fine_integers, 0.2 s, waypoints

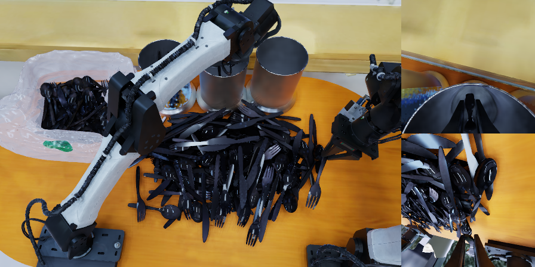R 227 -254 104, -11 39 -91, -33 -88 -34, 12. L 483 12 147, 60 23 -77, 28 -96 -7, 15. Camera -67 0 729, 46 7 -88, 8 -100 -3
22651,-25445,10446,-27144,4245,2508,1201,48291,1222,14727,-27855,-3568,-9908,1509

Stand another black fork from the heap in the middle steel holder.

22659,-25445,10445,-27138,4252,2525,862,48206,1197,14829,-27855,-3568,-9908,2192
